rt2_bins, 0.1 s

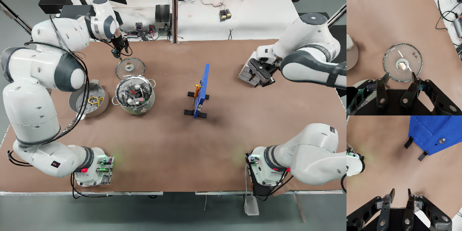R 383 -418 281, 0 0 -100, 86 51 0, 40. L 696 374 154, 0 1 -100, 87 -49 0, 69. Camera -51 22 935, 35 1 -94, 0 -100 -1

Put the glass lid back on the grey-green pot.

0 128 128 128 128 128 128 135 128 127 122 128 128 128 47
